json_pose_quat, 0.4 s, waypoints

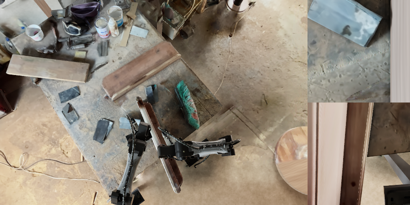R 125 -127 222, 22 0 -98, -9 -100 -2, 92. L 296 -16 209, 39 -11 -91, -20 -98 3, 93. Camera 98 10 1415, 24 -17 -96, -57 -82 0
{"right": {"position": [0.125, -0.127, 0.222], "rotation": [0.004, -0.993, 0.045, -0.110], "gripper": 0.092}, "left": {"position": [0.296, -0.016, 0.209], "rotation": [0.035, 0.974, -0.097, 0.203], "gripper": 0.093}}

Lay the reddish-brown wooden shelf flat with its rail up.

{"right": {"position": [0.055, -0.040, 0.224], "rotation": [0.016, -0.990, 0.107, -0.086], "gripper": 0.093}, "left": {"position": [0.359, -0.104, 0.218], "rotation": [0.049, 0.955, -0.093, 0.277]}}
